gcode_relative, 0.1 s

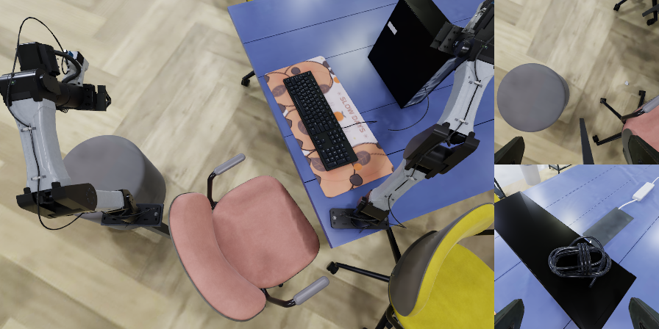R 483 -629 341, 77 -35 -54, -43 -90 -1, 91. L 271 445 303, 47 0 -88, -1 -100 0, 92. Camera -182 -13 978, 36 1 -93, 2 -100 0

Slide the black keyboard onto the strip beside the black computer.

T1 G91 G1 X-11.9 Y8.4 Z-5.4 A0.9 B2.4 C1.8 S92.2
